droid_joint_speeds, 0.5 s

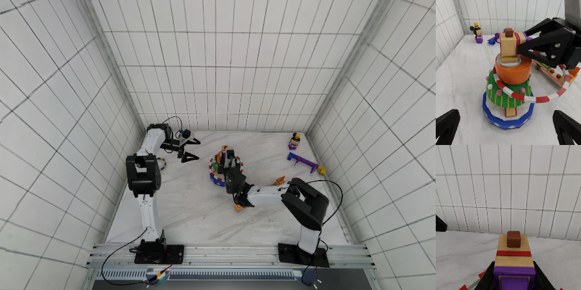R joints 60 108 56 53 47 0, 386 20 220, 99 13 1, 13 -99 -1, 31. L joints 2 124 110 -83 71 97, 412 160 218, 0 -95 -32, -100 0 -1, 91. Camera -129 61 893, 65 0 -76, 0 -100 0

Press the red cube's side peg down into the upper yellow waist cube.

[0.00, -0.06, 0.03, -0.02, 0.01, 0.00, 1.00, 0.00, 0.00, 0.00, 0.00, 0.00, 0.00, 0.00]
